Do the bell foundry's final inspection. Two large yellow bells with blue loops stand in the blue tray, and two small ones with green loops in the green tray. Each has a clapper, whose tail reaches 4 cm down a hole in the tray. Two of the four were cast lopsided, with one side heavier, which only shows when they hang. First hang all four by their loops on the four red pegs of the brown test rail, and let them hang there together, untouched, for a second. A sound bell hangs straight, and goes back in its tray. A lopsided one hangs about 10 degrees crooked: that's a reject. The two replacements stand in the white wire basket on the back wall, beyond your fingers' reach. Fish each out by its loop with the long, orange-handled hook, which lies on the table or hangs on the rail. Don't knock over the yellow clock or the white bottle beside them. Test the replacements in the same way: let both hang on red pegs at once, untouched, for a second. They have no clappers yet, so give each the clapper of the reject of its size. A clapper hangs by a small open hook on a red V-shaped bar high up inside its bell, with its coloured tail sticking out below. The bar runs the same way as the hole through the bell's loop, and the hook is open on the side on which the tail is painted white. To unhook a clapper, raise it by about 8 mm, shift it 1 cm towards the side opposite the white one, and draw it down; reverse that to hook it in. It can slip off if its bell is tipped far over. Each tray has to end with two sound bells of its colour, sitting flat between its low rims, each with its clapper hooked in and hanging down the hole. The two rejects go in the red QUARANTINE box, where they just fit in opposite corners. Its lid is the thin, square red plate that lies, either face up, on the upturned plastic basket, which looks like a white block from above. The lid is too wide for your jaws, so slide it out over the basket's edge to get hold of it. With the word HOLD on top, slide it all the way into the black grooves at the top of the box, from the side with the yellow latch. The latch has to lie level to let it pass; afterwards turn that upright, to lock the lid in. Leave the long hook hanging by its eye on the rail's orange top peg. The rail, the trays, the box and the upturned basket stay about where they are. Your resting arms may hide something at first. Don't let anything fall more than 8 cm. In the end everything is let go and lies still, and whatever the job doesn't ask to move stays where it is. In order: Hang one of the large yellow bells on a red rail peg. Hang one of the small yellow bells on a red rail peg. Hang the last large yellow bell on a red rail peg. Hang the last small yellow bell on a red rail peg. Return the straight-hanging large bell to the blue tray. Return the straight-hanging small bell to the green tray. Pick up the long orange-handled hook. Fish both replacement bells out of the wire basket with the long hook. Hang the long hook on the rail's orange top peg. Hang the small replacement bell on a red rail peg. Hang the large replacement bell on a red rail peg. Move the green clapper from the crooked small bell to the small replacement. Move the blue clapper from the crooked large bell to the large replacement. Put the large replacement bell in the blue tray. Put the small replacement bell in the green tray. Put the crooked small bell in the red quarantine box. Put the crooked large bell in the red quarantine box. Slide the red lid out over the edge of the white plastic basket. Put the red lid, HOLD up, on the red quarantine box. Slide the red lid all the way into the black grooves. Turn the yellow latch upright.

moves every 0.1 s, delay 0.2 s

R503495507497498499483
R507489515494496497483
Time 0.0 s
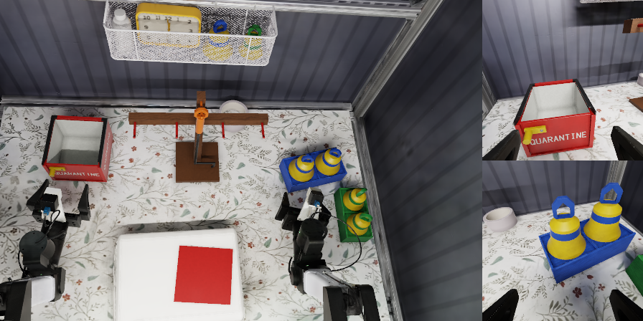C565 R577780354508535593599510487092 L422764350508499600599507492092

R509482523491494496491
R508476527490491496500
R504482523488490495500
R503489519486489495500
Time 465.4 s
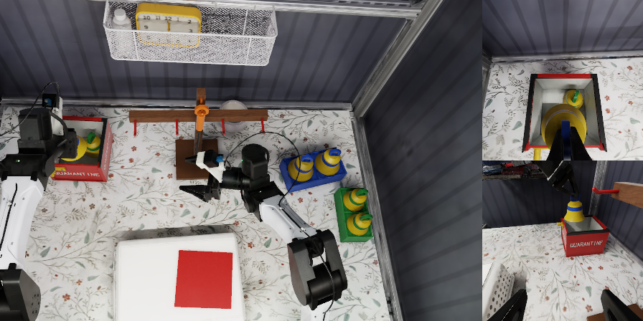C565 R493758358402518511512502599075 L418751378498570571600500503008

L488491512505495499493
L491491511505496499493
L492491510505496499493
L492491510505496499493
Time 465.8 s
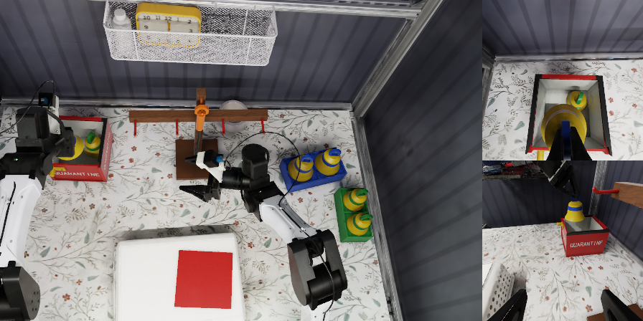C565 R493758358402518511512502599075 L416752379497570571600500505008

L492491510505496499493
L493492509504497500493
L494495507503497500493
L497497504
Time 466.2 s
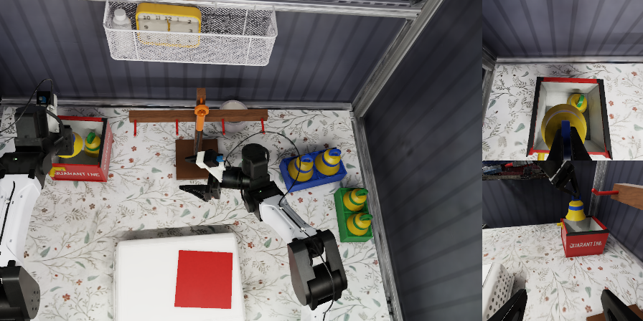C565 R493757359402518511512501599075 L415750381495568573600499507008

hold
hold
hold
hold
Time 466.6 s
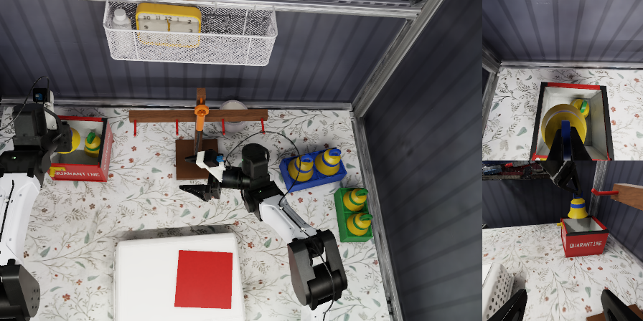C565 R493757359402518511512501599075 L414749382494567574600499509008

L500503498499501500492
L499505496498501499492
L498516497497501499493
L498527498495501499493
L499538498493502499492
L501549498491502499493
L501553497490502499492
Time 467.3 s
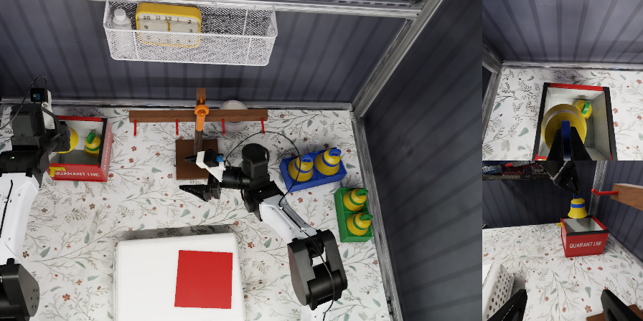C565 R493757359402518511512501599075 L412751382493567574599499510008

L501551497490502499492
L501547498491502499492
L501544498492502499492
L501535496493502499492
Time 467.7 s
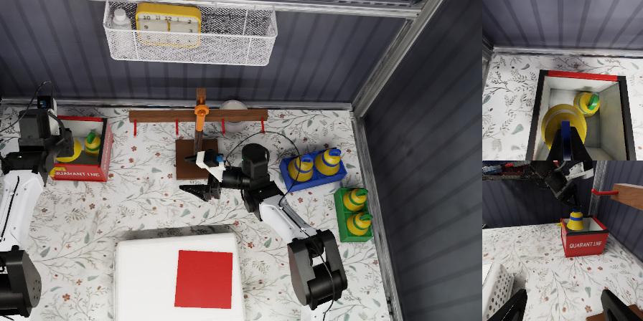C565 R493757359402518511512501599075 L412765383494573568599499510008

L502532495493502499492
L502529495494502499492
L502528495494503499493
L502525494494502499492
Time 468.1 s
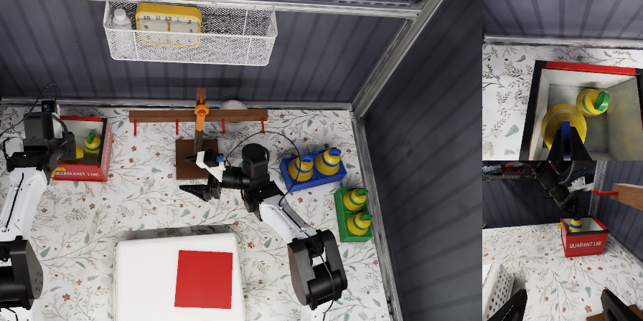C565 R493757359402518511512501599075 L411772384494576565599499511008

L502524493494502499492
L502522493494502499492
L502521494494502499492
L502521494494502499493
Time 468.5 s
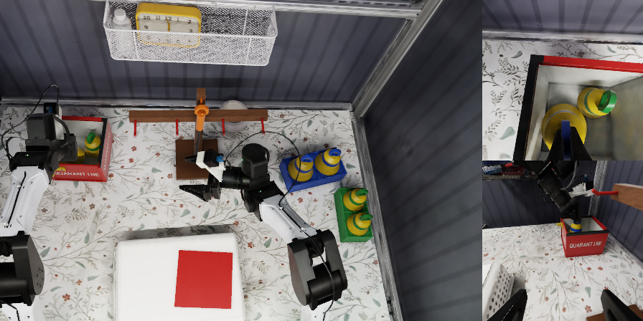C565 R493757359402518511512501599075 L411776384494577563599499511008

L502520494494502499492
L502517495494502499492
L502513495495502499493
L502509495496502499492
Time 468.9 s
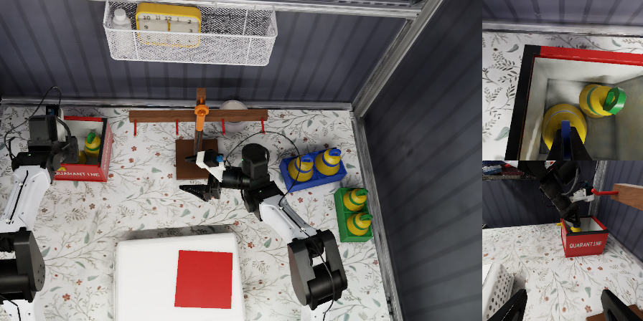C565 R493757359402518511512501599075 L411781384494579560599499511008

L502506494496502499492
L502506494496502499492
L503506494496502499492
L502507493496502500492
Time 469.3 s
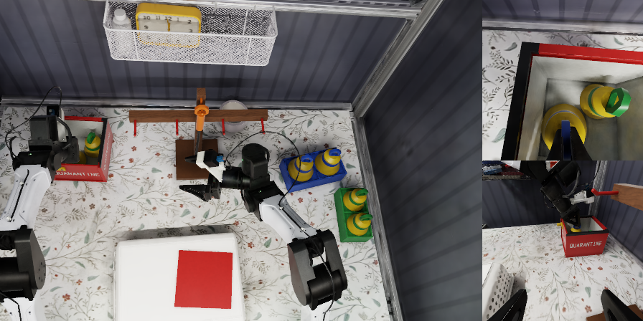C565 R493757359402518511512501599075 L411781385495580560599499511008

L502507493496502500492
L502506494497502500493
L502506495497502500493
L502506495497501500493
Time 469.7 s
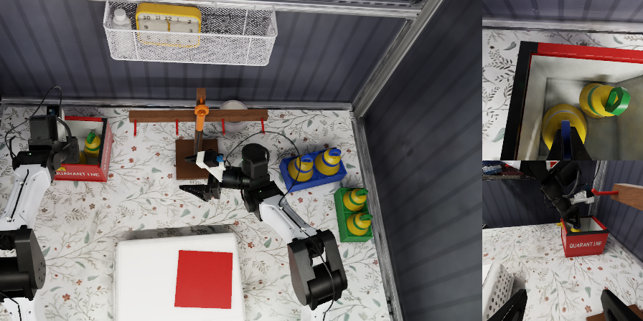C565 R493757359402518511512501599075 L411782384495580560600499510008

L502506495497501500492
L502506495
L502506495
L502506495
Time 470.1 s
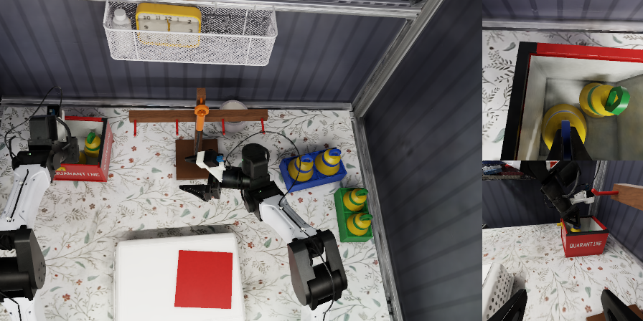C565 R493757359402518511512501599075 L411782384495580560600499509008

L501505495
L502505495
L501505495
L501505495
L500505496
L501504496
L501504496
L501505496
L500504496
L500504496
L500504496
L501504496
L501504496498500499514
L501504496498500499509
L500503498499500499507
L498494509505499500500
L499494508505499500500
L499494508504499500500
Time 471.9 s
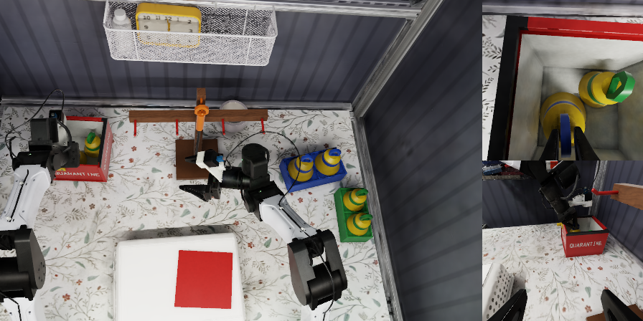C565 R493757359402518511512501599075 L412784381497584555600499508017

R501501495496503497505 L499485504504499500500
R501503490492506494505 L499474499504499500500
R504504486488511491500 L499461493504499500500
R506501481487514489500 L499448488504499500500
R504497484490511491500 L499448491505499500500
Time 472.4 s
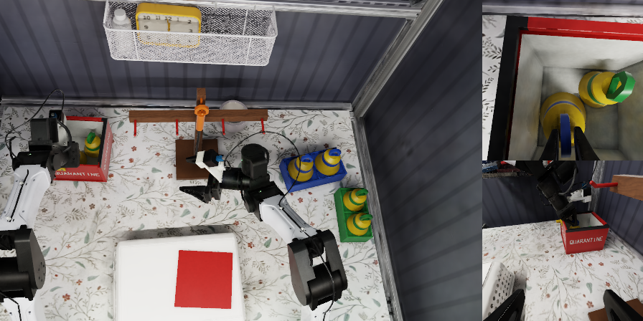C565 R494760358404523514516507598080 L412784380497584554600498508017

R505499484488513490500 L498444495507499501500
R507505484485515488500 L498441500509498501500
R509508480482517486500 L497445505511498501500
R509507478482518485500 L496449510513498501500
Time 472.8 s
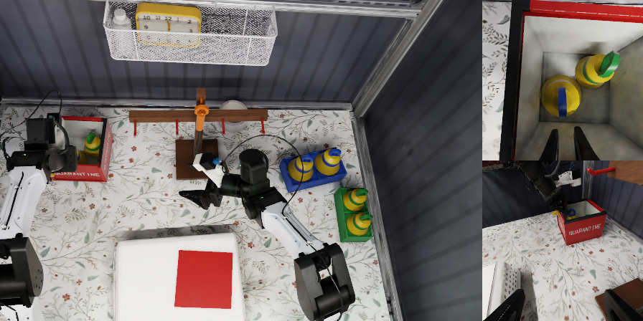C565 R495759354408534521528514595080 L413779373498588548600498507017

R511508478481518485500 L496455513513498501500
R513511478480519485500 L497460515513498501500
R514512478480519484500 L496461516513498501500
R514509479481520484500 L496461517514499502500
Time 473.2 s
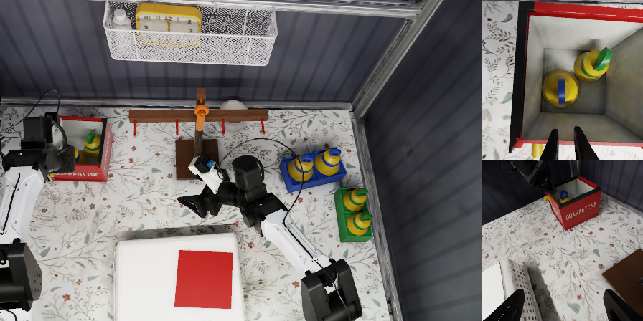C565 R497761348418550527543524587080 L413775371499588547600498508017

R514504480482520485500 L497463516513499502500
R514499481484520485500 L497471513511499502500
R515497481484520485500 L498485509506499501500
R515497480484519485500 L498499504
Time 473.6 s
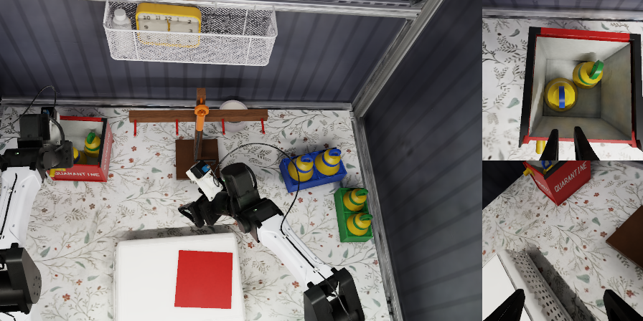C565 R499765342432568528561531573080 L413766375498583556600498508017

R516499478484519485500 L499506501
R516501477483520485500 L499507500
R517504476483520484500 L500507500
R517505477482520484500 L500507500
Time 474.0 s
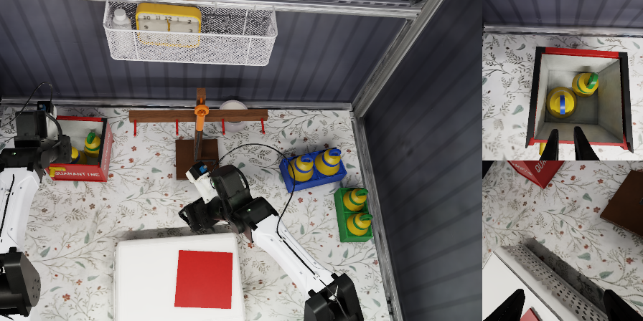C565 R502765337446580526575532557080 L413764376497581558600498508017

R517510477481519483500 L500507500
R518513476481519482500 L500507500
R518513474481519482500 L500507500
R518510473481519482500 L500507499
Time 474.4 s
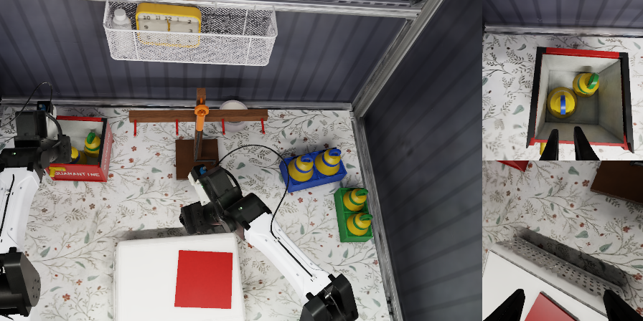C565 R504765332461590519587529539080 L412764376497581558600498509017

R518508474481519482500 L500506499
R519507475482518483500 L500503499
R518507478486514486500 L500502499
R517506478488512486500
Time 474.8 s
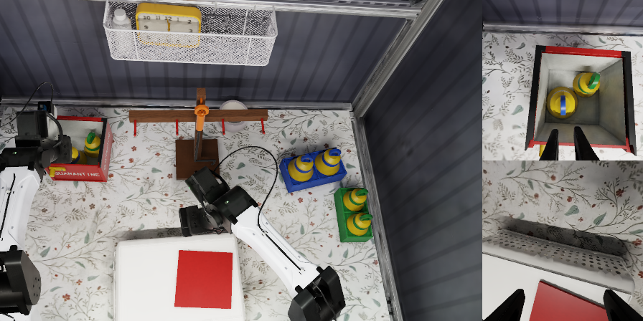C565 R506767327476597508596522520080 L412765376497582557600498509017

R515504480489511487500
R512502483490510488500
R512502484491509489500
R513502484491509489500
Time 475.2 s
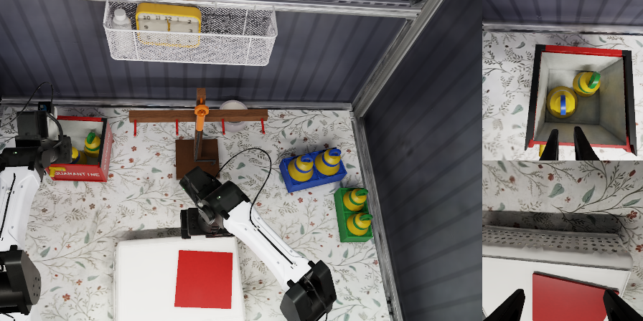C565 R508769323485599499599515508080 L412765376497582557600498509017

R513503483491508488500
R512502484492507489500
R511502486494505491500
R510500489496503492500
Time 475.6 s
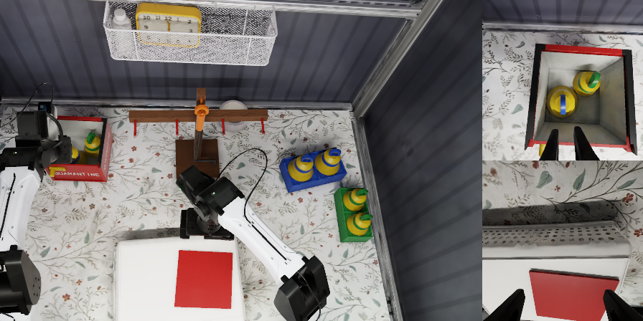C565 R509770320491599493600509500080 L412765376497582557600498509017

R509499492498502494500
R508499493499501495500
R508500493499500495500
R507500494499500495500
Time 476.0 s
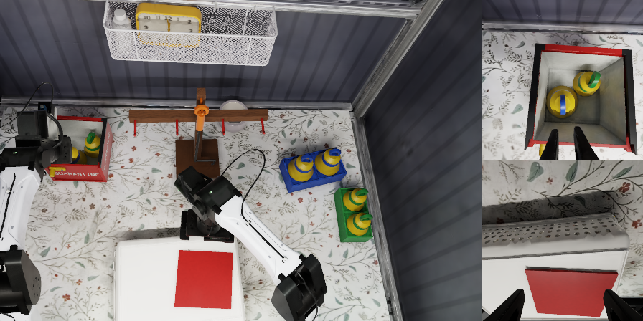C565 R510770319494599490600506497080 L412765376497582557600498509017

R506500495499500496500
R504500497
R502500499
hold
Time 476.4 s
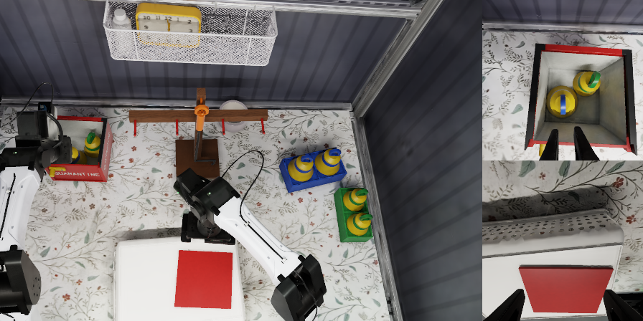C565 R511770317498599490600502497080 L412765376497582557600498509017

hold
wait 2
R499509500
R499518500
R499518500
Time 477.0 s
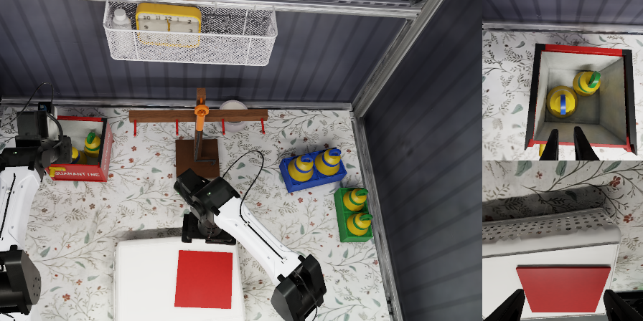C565 R512770317498599489600501497080 L412765376497582557600498509017

R498517502
R495514505503499503500
R496515504503499503500
R496513504503499503500
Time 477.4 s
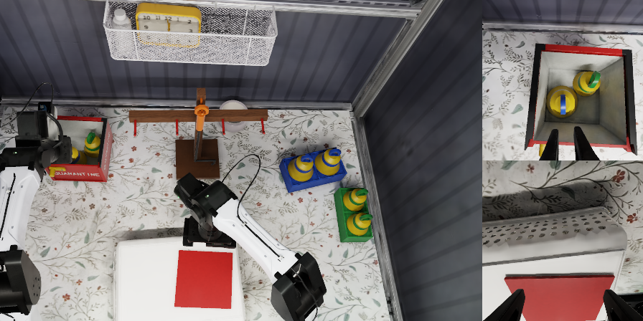C565 R513776316500599487600499497080 L412765376497582557600498509017

R496509505503499503500
R496507505503499503500
R496506505503499503500
R497508503502499503500
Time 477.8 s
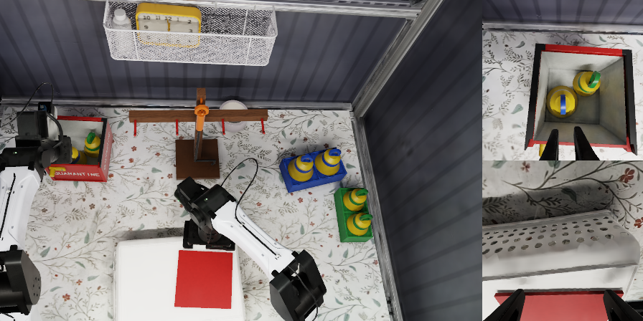C565 R512780316500599488600500497080 L412765376497582557600498509017

R497508503502499502500
R497505503
R498505503
R498505502
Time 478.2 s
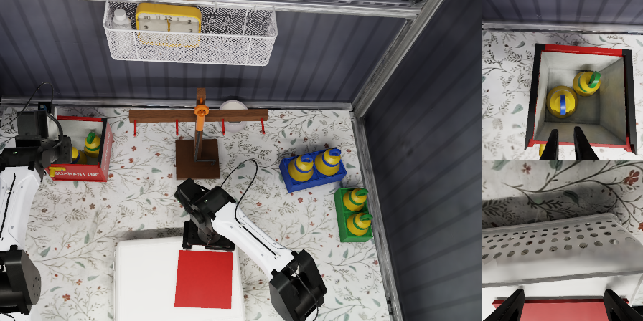C565 R512782317499599489600500497080 L412765376497582557600498509017

R498505502
R498505502
R498505502
R498505502
R498505502
R498504490
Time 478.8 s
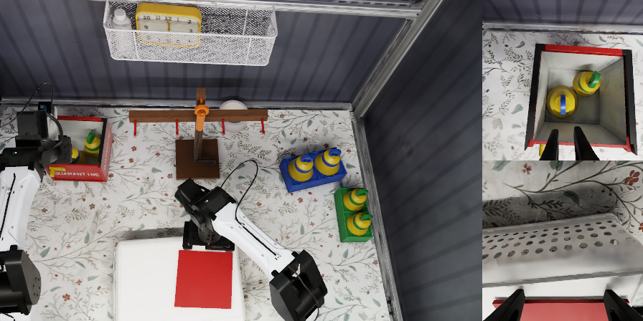C565 R512782317499599489600501497080 L412765376497582557600498509017

R497504479
R496504468
R496503461
R498503469497501501500
R499503471496502501500
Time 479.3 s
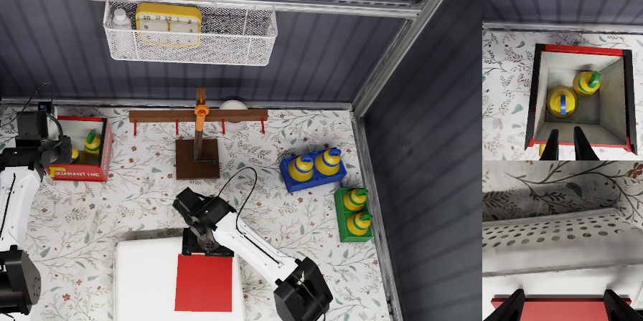C565 R512782310499600494600501499080 L412765376497582557600498509017

R499503474496503501500
R499502471495502501500
R498502474495502501500
R499502477495502501500
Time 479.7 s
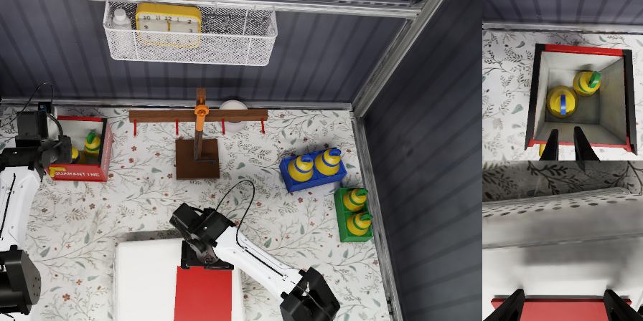C565 R512782304499600495600501499080 L412765376497582557600498509017

R499502480495502501500
R499502480495502501500
R499502480495501501500
R499502480495501501500
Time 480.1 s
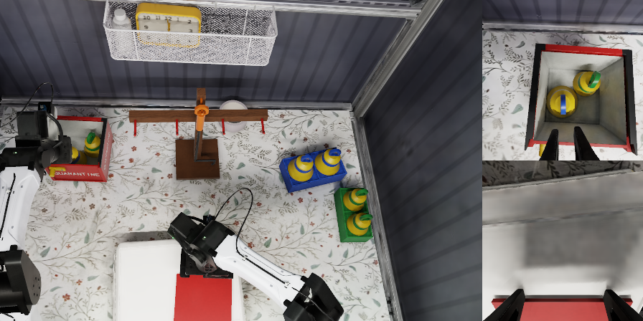C565 R511782300499600495600501498080 L412765376497582557600498509017

R499502480495501501500
R500501482495501501500
R500502485495501501500
R500501488495501501500
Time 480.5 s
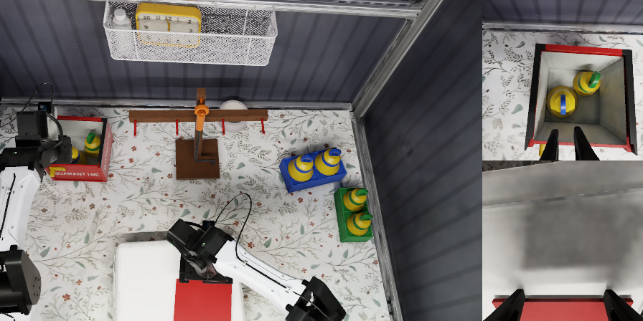C565 R511782297499600494600501498080 L412765376497582557600498509017

R500501489495501501500
R500501490495501501500
R500501490495501501500
R500501490495501501500
R500502491496501501500
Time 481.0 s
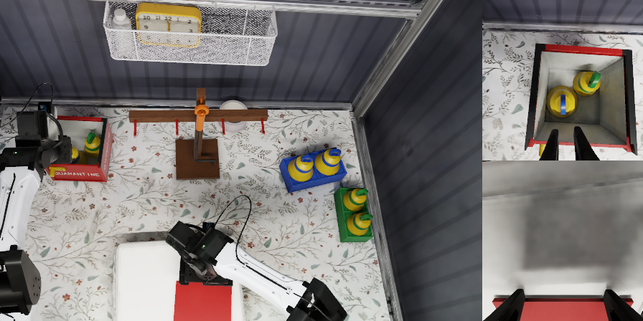C565 R511782296498600494600502498080 L412765376497582557600498509017

R500502493497500500500
R501502495
R501502497
R501502498
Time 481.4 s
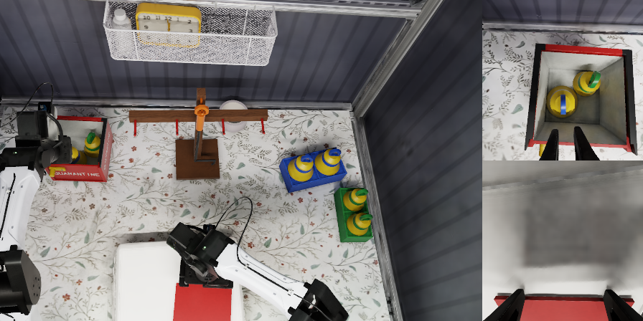C565 R511782295497600492600503497080 L412766376497582557600498509017

R501502498
R501501496
R501500495
R501500493
R501501493
R501501495
R502501498
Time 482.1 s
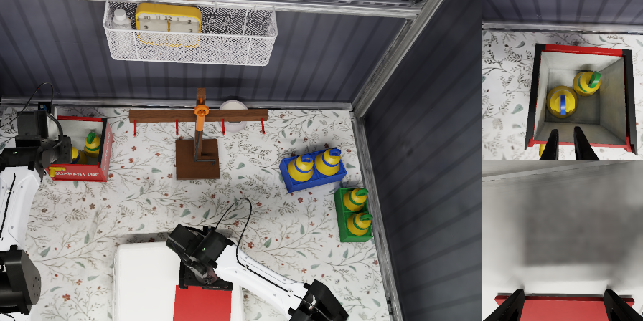C565 R511782293497599490600503497080 L412766376497582557600498509017

R502501501
R502501502
R502501502
R502501502
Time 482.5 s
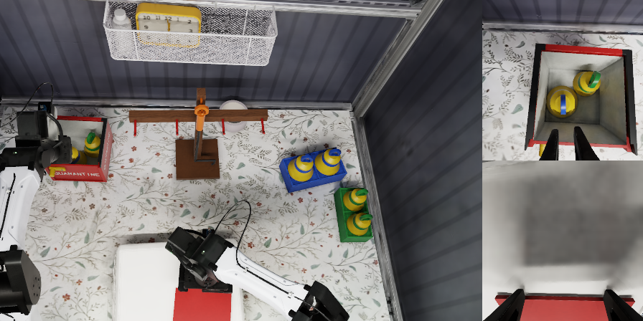C565 R511782292497599490600503497080 L412766376497582557600498509017

R502501502
R502501502
R502503502
R502505502
R502505506
R503505509501501499500
R502505512
R502505515
R502505517
R501505519
R501506519502499498500
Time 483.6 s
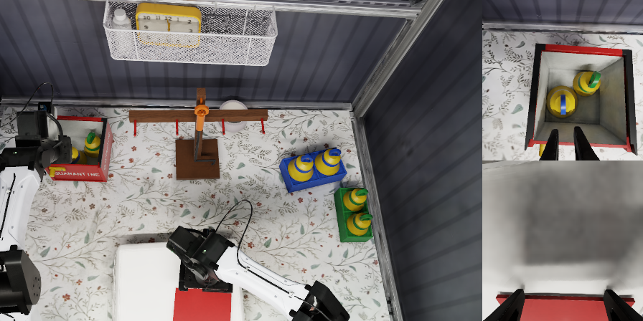C565 R511782292496599488600504496080 L412766376497582557600498509017

R501506521504498498500
R501506524505498498500
R501506524506498498500
R501506524507498498500
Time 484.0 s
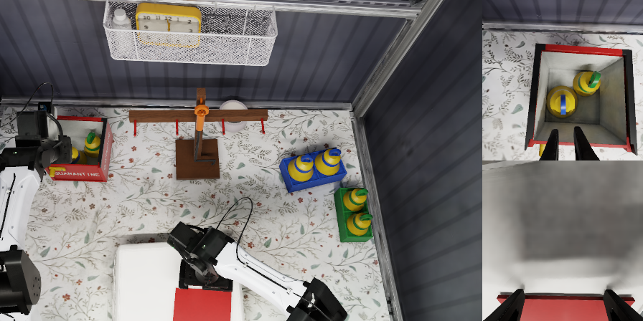C565 R511782292496599484600504495080 L412766376497582557600498509017

R501506523507498498500
R501506523507498498500
R501506524508498499500
R501505524508498499500
R501506523508498498500
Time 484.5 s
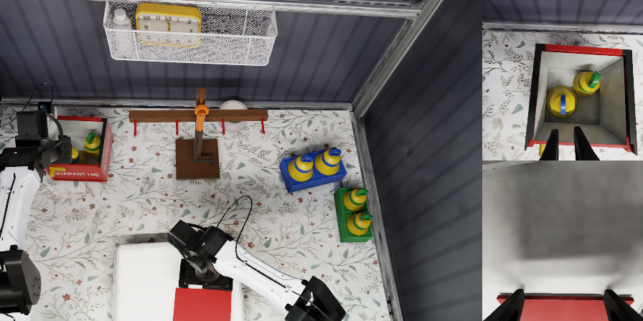C565 R511782292496598483600503495080 L412766376497582557600498509017

R501506523508499498500
R501506523508499498500
R500504520508498498500 L513493497503504502521
R500502516508498498500 L526486494506507505521
R499502515508498498500 L528484493507508505511
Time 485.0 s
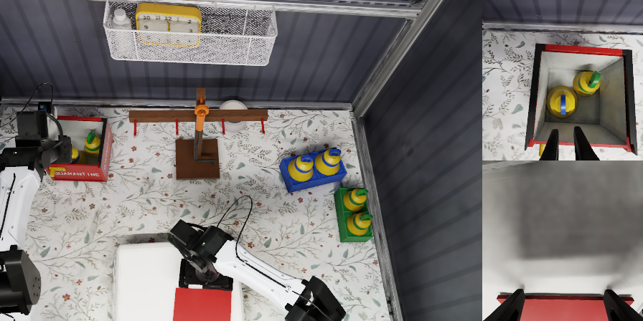C565 R511782292496598483600503495080 L412765376497582557600498509026

R500501514508498498500 L536473490509510507500
R500499512508498499500 L537462492513511508500
R500498510508499499500 L538458490514512509500
R500498510507499499500 L528466492512509507500
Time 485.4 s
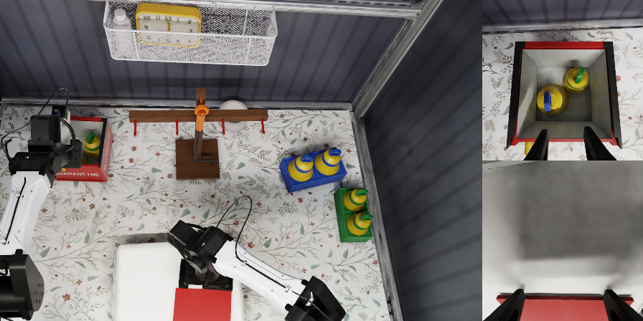C565 R511782292497599483600503496080 L422764374498580560600503500037

R500483512507500499500 L535464490513511509500
R501468515506500500500 L543463487515514511500
R507459518508498500500 L548462482515515511500
R513457520510496501500 L547459481516515510500
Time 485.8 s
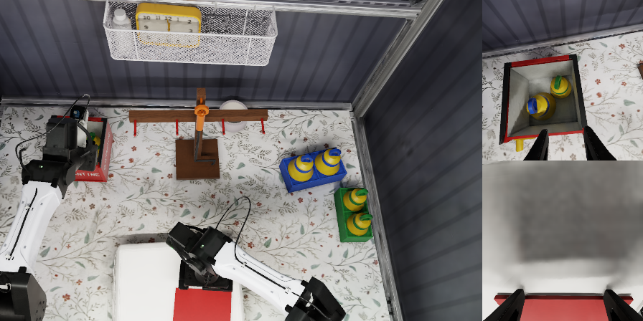C565 R511780292498599484600501496080 L433756372499574567599511490037

R522460518511494500500 L538459483516512509500
R521467517511495500500 L522469488513508507500
R526471519513492501500 L523472485512508507500
R533475520515489501500 L525474481513508507500
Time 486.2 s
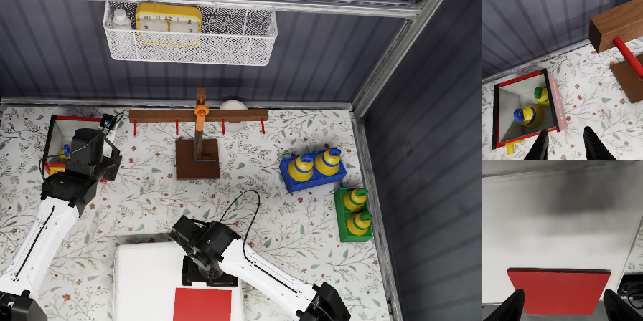C565 R514771293497599486600503499080 L448747368504565576595521477037

R541477521517487501500 L532471475514510507500
R536481519516489500500 L527471479513509505500
R534482520516487500500 L525468480514508505500
R535483521516486500500 L525470479514508505500
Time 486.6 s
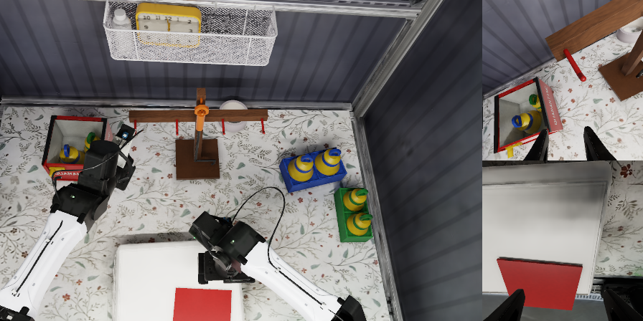C565 R524765296494600494600506506080 L458743362508560580590530469037

R540482521517485500500 L530471474514509506500
R533482522517488500500 L527474477513508505500
R531481522518487500460 L524474476513508504500
R532482521517486500460 L522475473514508505500
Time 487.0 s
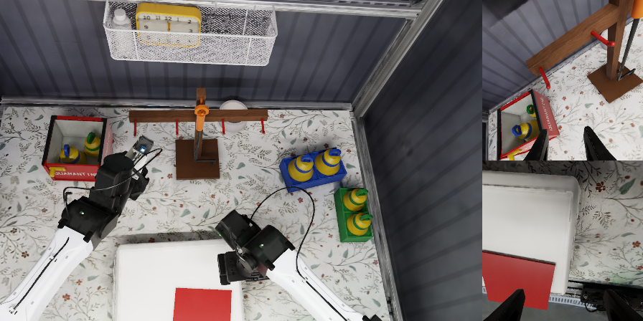C565 R535762298492600502598508516080 L467737356513552584585538464037

R537482521517486500460 L526475468515509505500
R531482521516488500460 L522475472513508504500
R527482520516487499469 L520475472514507503500
R526484519516486499493 L519477470514507503500
